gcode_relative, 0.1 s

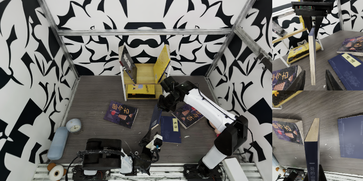R 294 -79 191, 12 32 -94, -29 -90 -34, 7. L 166 -32 156, 94 -34 2, -32 -89 -34, 34. Camera -120 67 891, 62 -1 -78, -1 -100 0

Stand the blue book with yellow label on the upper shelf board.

T1 G91 G1 X1.9 Y1.1 Z11.1 A0.3 B-4.0 C1.0 S0.0
T2 G91 G1 X0.0 Y0.0 Z0.0 A0.0 B0.0 C0.0 S33.7
